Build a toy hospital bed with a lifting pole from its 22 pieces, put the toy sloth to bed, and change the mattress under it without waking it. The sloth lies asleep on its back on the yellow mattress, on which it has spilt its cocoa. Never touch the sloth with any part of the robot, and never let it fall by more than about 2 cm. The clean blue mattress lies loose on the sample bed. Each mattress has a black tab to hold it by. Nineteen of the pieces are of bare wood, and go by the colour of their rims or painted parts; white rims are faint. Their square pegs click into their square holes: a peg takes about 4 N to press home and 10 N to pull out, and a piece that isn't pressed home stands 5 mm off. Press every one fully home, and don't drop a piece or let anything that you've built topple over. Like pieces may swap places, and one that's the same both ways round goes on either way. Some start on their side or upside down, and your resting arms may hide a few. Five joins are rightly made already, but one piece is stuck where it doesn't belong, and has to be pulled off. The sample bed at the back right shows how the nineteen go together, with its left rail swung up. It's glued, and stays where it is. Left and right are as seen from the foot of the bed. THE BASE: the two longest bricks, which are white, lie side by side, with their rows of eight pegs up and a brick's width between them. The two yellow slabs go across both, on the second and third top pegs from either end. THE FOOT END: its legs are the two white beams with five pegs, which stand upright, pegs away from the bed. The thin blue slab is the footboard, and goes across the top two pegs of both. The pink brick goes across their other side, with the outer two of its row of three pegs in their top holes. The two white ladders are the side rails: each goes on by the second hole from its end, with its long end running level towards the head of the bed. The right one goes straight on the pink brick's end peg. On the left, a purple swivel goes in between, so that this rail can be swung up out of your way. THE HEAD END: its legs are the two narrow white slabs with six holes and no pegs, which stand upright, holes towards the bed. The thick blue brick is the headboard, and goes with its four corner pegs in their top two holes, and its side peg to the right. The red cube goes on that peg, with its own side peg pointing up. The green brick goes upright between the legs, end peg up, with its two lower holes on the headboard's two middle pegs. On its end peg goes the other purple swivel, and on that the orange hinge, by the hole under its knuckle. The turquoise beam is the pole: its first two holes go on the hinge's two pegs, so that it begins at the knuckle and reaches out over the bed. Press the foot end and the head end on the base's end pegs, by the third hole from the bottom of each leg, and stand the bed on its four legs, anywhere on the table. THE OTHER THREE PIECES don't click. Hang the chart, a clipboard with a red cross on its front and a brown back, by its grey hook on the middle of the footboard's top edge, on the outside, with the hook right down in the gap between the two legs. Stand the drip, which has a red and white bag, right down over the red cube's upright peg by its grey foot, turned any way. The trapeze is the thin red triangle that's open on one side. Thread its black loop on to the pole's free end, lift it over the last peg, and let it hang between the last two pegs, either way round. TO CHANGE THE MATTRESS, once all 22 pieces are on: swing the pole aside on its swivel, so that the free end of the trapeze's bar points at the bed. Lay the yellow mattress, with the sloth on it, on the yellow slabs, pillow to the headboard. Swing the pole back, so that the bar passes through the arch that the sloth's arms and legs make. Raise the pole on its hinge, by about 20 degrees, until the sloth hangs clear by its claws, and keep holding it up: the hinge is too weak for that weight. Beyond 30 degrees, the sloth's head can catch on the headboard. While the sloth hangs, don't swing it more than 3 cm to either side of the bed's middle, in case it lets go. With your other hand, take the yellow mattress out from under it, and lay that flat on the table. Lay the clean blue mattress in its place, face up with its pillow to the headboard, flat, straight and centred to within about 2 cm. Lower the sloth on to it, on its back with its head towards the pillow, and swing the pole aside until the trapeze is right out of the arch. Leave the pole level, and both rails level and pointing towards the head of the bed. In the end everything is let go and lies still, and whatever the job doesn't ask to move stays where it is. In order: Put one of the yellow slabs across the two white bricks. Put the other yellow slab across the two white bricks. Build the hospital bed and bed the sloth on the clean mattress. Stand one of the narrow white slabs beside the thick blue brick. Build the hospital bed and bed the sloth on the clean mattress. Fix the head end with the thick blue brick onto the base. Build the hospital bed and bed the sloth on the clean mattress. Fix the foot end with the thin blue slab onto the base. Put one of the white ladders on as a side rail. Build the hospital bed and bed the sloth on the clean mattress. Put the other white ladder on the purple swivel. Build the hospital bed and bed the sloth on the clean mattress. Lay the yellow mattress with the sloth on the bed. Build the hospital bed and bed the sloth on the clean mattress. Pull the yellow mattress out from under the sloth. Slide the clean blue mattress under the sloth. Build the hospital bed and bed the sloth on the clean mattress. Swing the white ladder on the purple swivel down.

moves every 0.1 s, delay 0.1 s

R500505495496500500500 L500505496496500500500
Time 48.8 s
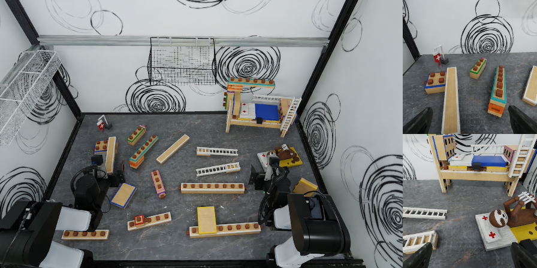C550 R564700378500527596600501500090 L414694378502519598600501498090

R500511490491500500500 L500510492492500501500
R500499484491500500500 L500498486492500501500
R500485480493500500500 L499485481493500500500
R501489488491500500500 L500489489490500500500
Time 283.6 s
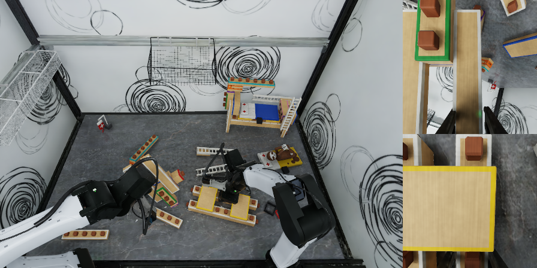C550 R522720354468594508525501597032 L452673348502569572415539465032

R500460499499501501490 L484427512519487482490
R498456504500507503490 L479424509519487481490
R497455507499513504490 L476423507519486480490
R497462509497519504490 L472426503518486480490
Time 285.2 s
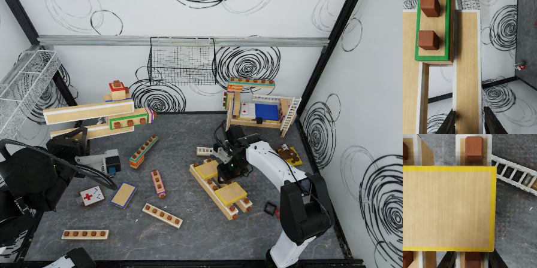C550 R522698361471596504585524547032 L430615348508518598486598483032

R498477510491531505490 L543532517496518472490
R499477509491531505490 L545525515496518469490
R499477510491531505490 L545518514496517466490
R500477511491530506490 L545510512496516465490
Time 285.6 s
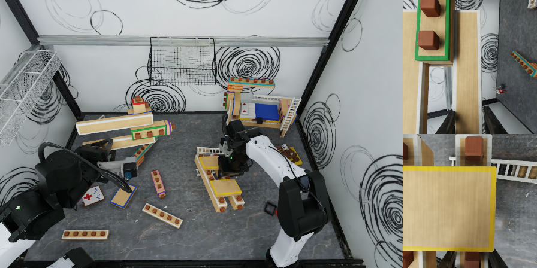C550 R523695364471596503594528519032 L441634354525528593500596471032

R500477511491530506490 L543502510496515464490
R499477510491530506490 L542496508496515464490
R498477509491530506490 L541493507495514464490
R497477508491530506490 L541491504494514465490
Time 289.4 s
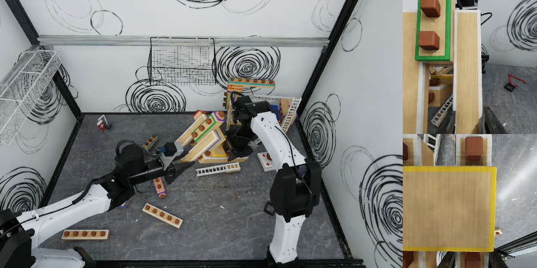C550 R526680375468595501540515410032 L494655358590513542540516410032

R500494500 L500496498
R500494499 L500498498
R500494499 L500498498
R500494500 L500498498
R500494499 L500498498
R500494499 L500499499
R500494500
R500494500
R500494500
R500494500
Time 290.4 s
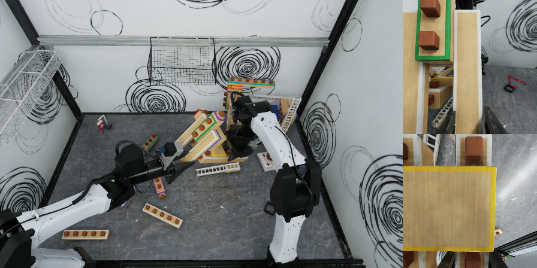C550 R526680375467595501540515410032 L494654357590511542540517410032

R500494500
R500494500
R500495500
R500496500
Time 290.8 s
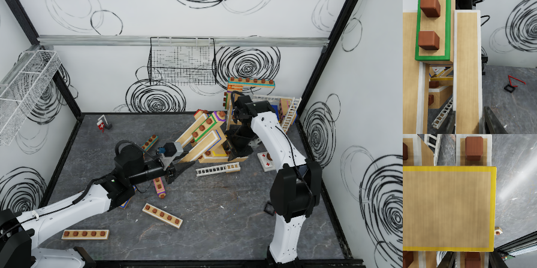C550 R526679375467594502540515410032 L494654357590511541539518410032

hold
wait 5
L501499500501500499490
L503499500502500498490
L504502501
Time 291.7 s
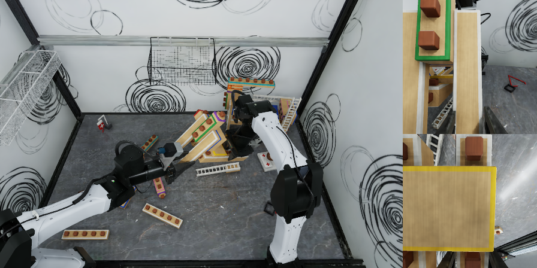C550 R526678375467594502540516410032 L494654357590511541539518410032

L506504503
L505505504
L505508505498499501490
L505509505
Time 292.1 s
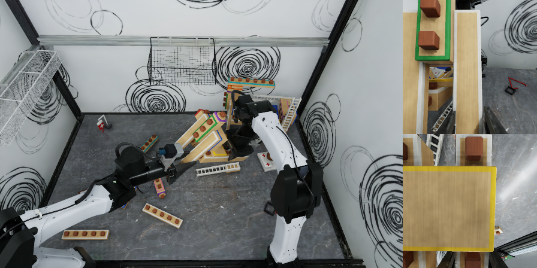C550 R526678375467594502540516410032 L495653357591508541539519410032

L505509505
L505508506
L504507506
L504506506
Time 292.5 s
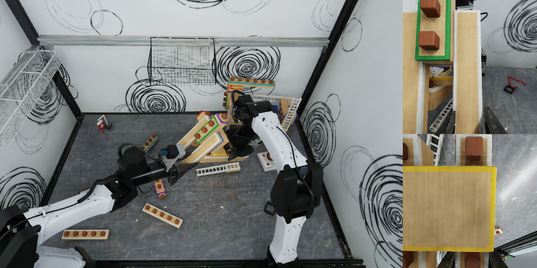C550 R526678375467594502540516410032 L496655357591509540538519409032

L504504506
L503504505
L502503505
L502503505
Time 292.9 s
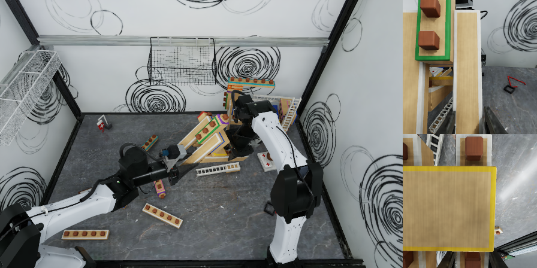C550 R526678375467594502540516410032 L497656357591509540538519409032

L502503505
L502503505
L502503505
L502503505
L501503504
L501501504
L501501503
L501501503
L501501503
L501501503
L501501503
L501500503
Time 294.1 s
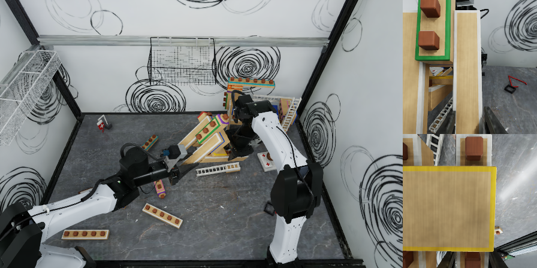C550 R526678375467594502540516410032 L497657358591510541538519410032

L501499502
L501499502
L501499502
L501499502
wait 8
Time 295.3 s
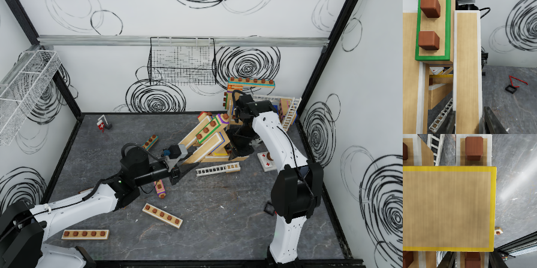C550 R526678376467594503540517410032 L498657358591510541539518410032

hold
hold
hold
hold
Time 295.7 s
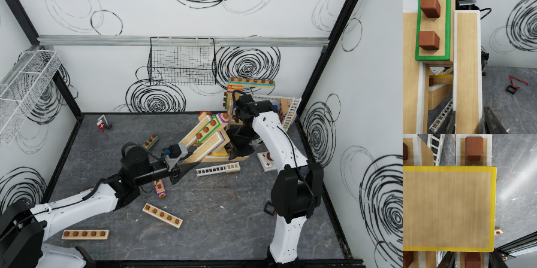C550 R526678376467594503540517410032 L498657359590510541539518410032

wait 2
L501500500
L503502500500501500490
L504504500
L505506502
L505508503499501501490
L504506505499500501490
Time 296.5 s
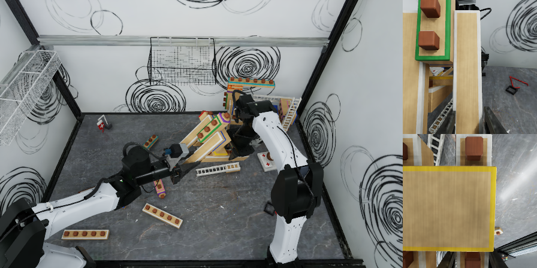C550 R526678376467594503540517410032 L499657359591510541539518410032

L503503505500499500490
R498500499 L503500504501500499490
R498500499 L503498502
R497500498 L503498501
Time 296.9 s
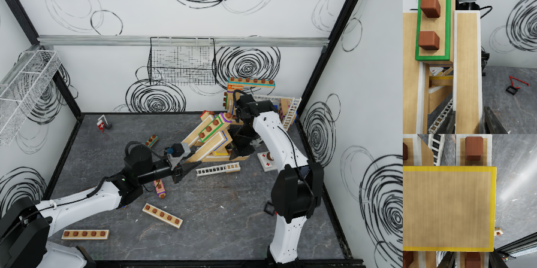C550 R527679376468595503539517410032 L500657360591510541539518410032

R497500498 L503499500500501500490
R497500498 L503500501
R496500498 L502501502499500501490
R496500498 L502499503500499500490
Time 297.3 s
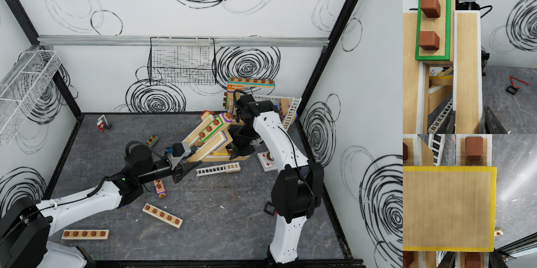C550 R527679376468595503539517410032 L500657360591510541538518409032

R496500498 L502497504
R496500497 L502494503501500499490
R496500497 L503492502502500498490
R495500497 L501495501
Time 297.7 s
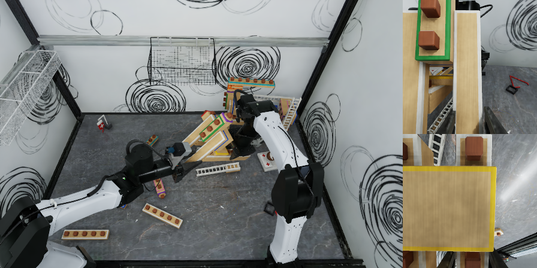C550 R528679376468595504539517409032 L500657360591511540538518409032

R495500497 L500498500
R495500497 L499500499501500498490
R495500497 L499502499
R495500497 L499502499
R495500497 L499502499
R495500497 L499502499
R495500497 L499501499
R496500498 L500500500500500500490
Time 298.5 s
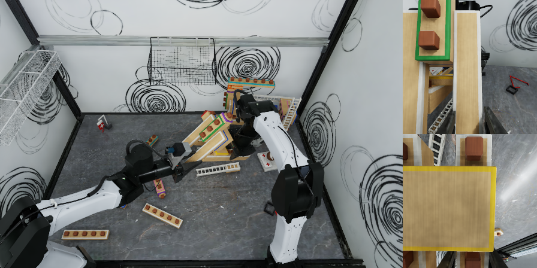C550 R527679376468595504539517409032 L500657360591511540538518409032

R497500498
R497500498
R497500498
R497500498
R497500498
R497500498
R497500498
R497500498
R497500498
R497500498
R497500498
R497500498
R497500498
R497500498
R497500498
R497500498
R497500498
R497500498
R497500498
R497500498
R497500498
R497500498
R497500498
R493498496499498502490 L500507499498500502490
R489495493499497504490 L501514499496500503490
R485492491499496506490 L501521498494500505490
R482490489499495508490 L501527497492501506490
R478488488499494509490 L502534497490501507490
R475485485499493511490 L502541496488501509490
R471483483499492513490 L502547495487501510490
R468480482498491514490 L502554495485501512490
R465478480498490516490 L503560494483501513490
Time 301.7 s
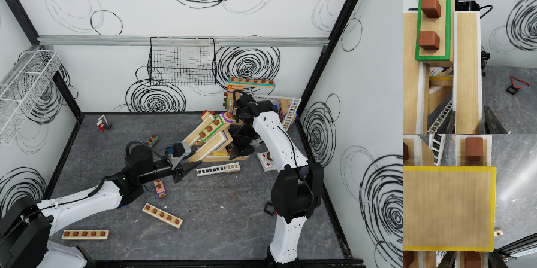C550 R527679376468595503539517410032 L500658360591510541538518409032

R462475479498489518490 L503566493481501515490
R460473478499489519490 L502574492479501517490
R456470476498488521490 L502581492477501518490
R456470476498488521490 L502580491477501518490
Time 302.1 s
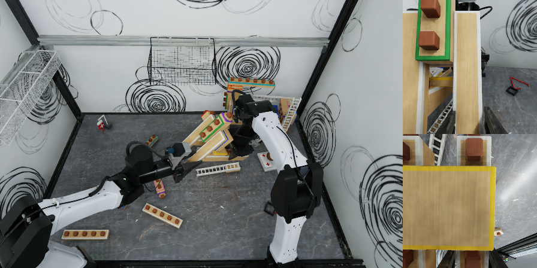C550 R526679376468595504540517410032 L500658360591509540538518409032

R456470475498488522490 L502579491477501518490
R471480482498492515490 L501553493485501512490
R486489490498497508490 L500528496493500506490
R501499498499501501490 L500503499500500500490
R515508505499504495490 L500478501508499494490
R514508504499504495490 L500479501508499494490
R513507503499504495490 L500480501507499495490
R513507503499504495490 L500480501507499495490
R513507502499504495490 L500480501507499495490
R513508502499504495490 L500480501507499495490
R513508502499504495490 L500480501507499495490
R513508502499504495490 L500481501507499495490
R513507502499504495490 L500481501507499495490
R513508502499504495490 L500481501507499495490
R513507502498503495490 L500481501507499495490
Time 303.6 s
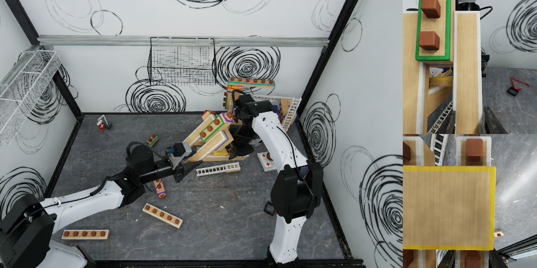C550 R527679377469595504540518410032 L501658361591509540538518410032

R513507502498503495490 L500481501507499495490
R513507502498503495490 L500481501507499495490
R512507502498504495490 L499481501506499495490
R512507502498504495490 L499481501506500495490
R511507501498503496490 L499481501506500495490
R511507501498503496490 L499481501506500495490
R511507501498503496490 L499481501506500495490
R511507501498503496490 L499481501506500495490
R511507501498503496490 L499482500506500495490
R510507501498503496490 L499482500506500495490
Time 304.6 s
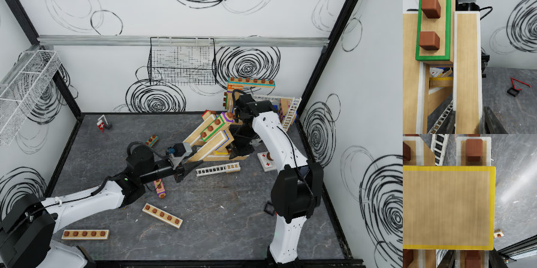C550 R527679377469595505540518410032 L501658361591508541539519410032

R508507500498503496490 L499482500506500495490
R508507500498502496490 L499482500506500495490
R508506500498502496490 L499482500506500495490
R507506500498502497490 L499482500506500495490
R507506500498502497490 L499482500506499496490
R507506500498502497490 L499487500504500497490
R507507500498502496490 L499490500503500498490
R507506500498502496490 L499493500
R507506500498502497490 L500496500501500499490
R507506500498502497490 L500499500500500500490
R507506501499502497490 L500501500
R507506501499502497490
R507506500498502497490 L500500500
R507506500498502497490 L500500500500500500531
R507506500498502497490 L500500500500500500531
R507506500499502497490 L500500500500500500527
L499527499491500508500
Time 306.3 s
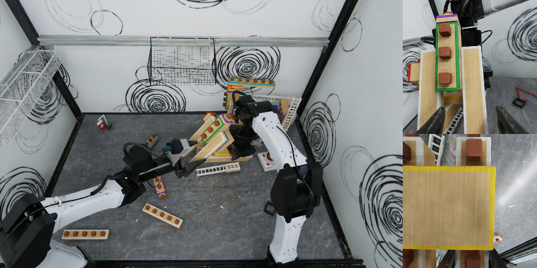C550 R530681376475597503539513409032 L501647361591494541541525412061

R494494502502499504490 L501551500485500514500
R491491503503499505490 L502561501482500516500
R490490503503499506490 L502563501481501517500
R490490503503499506490 L503564501480501517500
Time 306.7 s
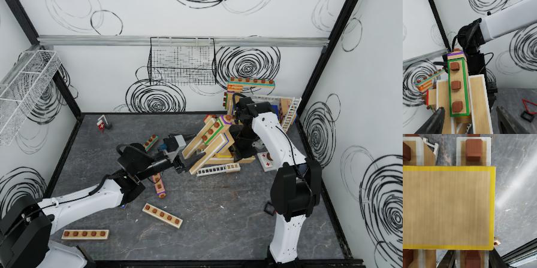C550 R532683376478598502538510408032 L501640361590486541543528414062

R490490503503498506490 L503566501480501518500
R490490503503498506490 L503566501479501518500
R490490503503498506490 L503567501479501518500
R490490503503498506490 L503567501479501518500
R490490503503498506490 L503567501479501518500
R491490503503498506490 L503567501479501518500
R491490503503498506490 L503567501479501518500
R491491503503499506490 L503566501480501518500
R491490503503499506490 L503564501480501518500
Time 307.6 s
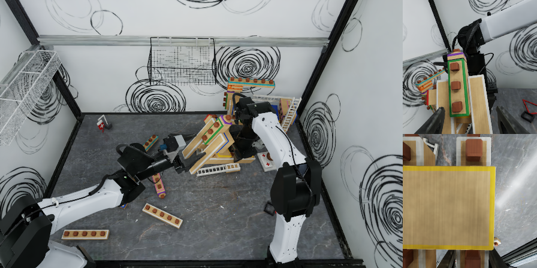C550 R532683376478597502538510408032 L501641361590487541543528414062

R491491503503499506490 L502558501482501516500
R491491503503498506490 L502552501483501515500
R492491503503498505490 L502550501484501514500
R492491503503498505490 L502549501484501514500
